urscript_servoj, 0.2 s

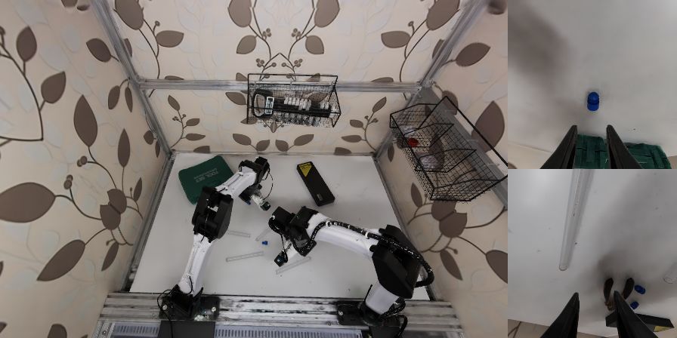R joints 51 102 69 -60 12 -81, 213 -88 72, 14 -15 -98, 73 68 0, 36. L joints -27 135 113 -65 -12 104, 438 127 47, 17 18 -97, -76 65 -1, 31. Camera -98 69 918, 63 3 -78, 2 -100 -1
servoj([0.8980, 1.7779, 1.2081, -1.0481, 0.2033, -1.4108]) # right
rq_move(156) # right
servoj([-0.4750, 2.3575, 1.9720, -1.1375, -0.2178, 1.8098]) # left
rq_move(169) # left

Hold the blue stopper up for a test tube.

servoj([-0.4753, 2.3684, 1.9645, -1.1267, -0.2142, 1.8174]) # left
rq_move(168) # left
